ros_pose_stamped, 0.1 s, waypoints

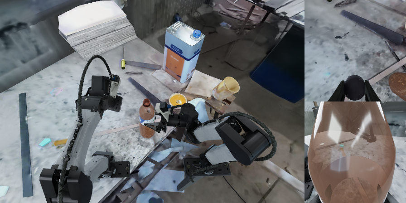R 190 39 155, 18 98 -8, 98 -18 -7, 68. L 269 182 181, 57 -18 -80, -31 -95 -1, 30. Camera -166 34 853, 54 -2 -84, -4 -100 0
right_pose: {position: {x: 0.1895, y: 0.0388, z: 0.1548}, orientation: {x: -0.580, y: -0.449, z: -0.505, w: 0.454}}
right_gripper: {position: 0.0679}
left_pose: {position: {x: 0.2687, y: 0.1825, z: 0.1814}, orientation: {x: 0.937, y: -0.152, z: 0.311, w: 0.044}}
left_gripper: {position: 0.0298}

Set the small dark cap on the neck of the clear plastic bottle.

right_pose: {position: {x: 0.1892, y: 0.0383, z: 0.1547}, orientation: {x: -0.581, y: -0.448, z: -0.505, w: 0.455}}
right_gripper: {position: 0.0626}
left_pose: {position: {x: 0.2285, y: 0.1524, z: 0.2367}, orientation: {x: 0.929, y: -0.232, z: 0.281, w: 0.073}}
left_gripper: {position: 0.0258}
